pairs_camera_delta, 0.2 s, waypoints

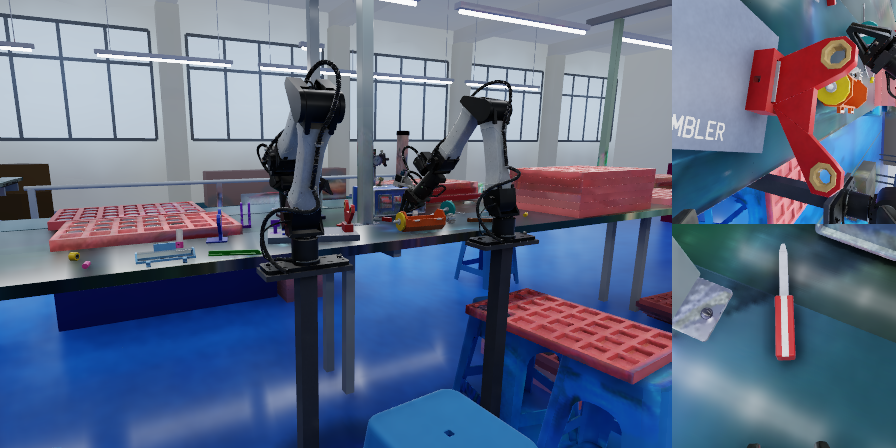R 254 -49 1570, -52 66 54, 64 -11 76, 24. L -38 -55 1227, 59 34 73, 44 -89 5, 79. Camera 288, 0 -98 -18

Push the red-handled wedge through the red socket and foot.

R: position x=-12 y=-14 z=+5 rotation rx=+2.8 ry=-1.6 rz=+3.6 grip=+1 | L: position x=+0 y=+0 z=+0 rotation rx=+0.1 ry=+0.1 rz=+0.0 grip=+1
